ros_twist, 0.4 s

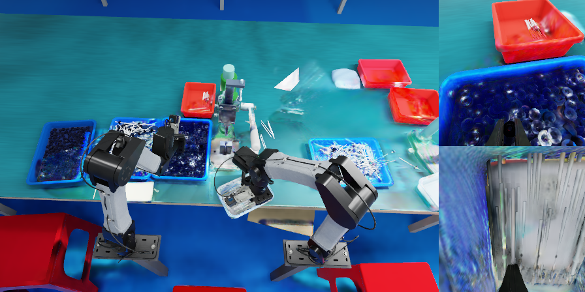R 172 -107 -5, -10 4 -99, 88 48 -7, 2. L 436 188 5, 86 -15 -49, -18 -98 -1, 12. Camera -165 14 904, 52 1 -85, 3 -100 1

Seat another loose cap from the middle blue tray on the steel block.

right_twist: {linear: {x: 0.029, y: -0.024, z: 0.115}, angular: {x: 0.44, y: 0.18, z: -0.67}}
right_gripper: {position: 0.000}
left_twist: {linear: {x: -0.076, y: -0.042, z: 0.146}, angular: {x: 0.20, y: -0.25, z: -0.44}}
left_gripper: {position: 0.000}
